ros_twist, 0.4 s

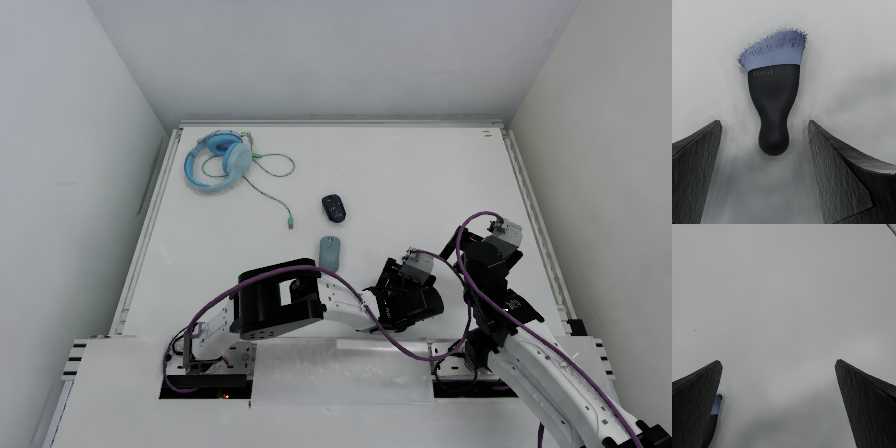R 235 -310 114, 86 -31 -40, -39 -91 -13, 92. L 197 -161 23, 82 -33 -47, -40 -92 -5, 67. Camera -110 13 856, 49 0 -87, 0 -100 0

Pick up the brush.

right_twist: {linear: {x: 0.000, y: 0.000, z: 0.000}, angular: {x: 0.00, y: 0.00, z: 0.00}}
right_gripper: {position: 0.092}
left_twist: {linear: {x: 0.000, y: 0.001, z: -0.013}, angular: {x: 0.00, y: 0.00, z: -0.01}}
left_gripper: {position: 0.066}
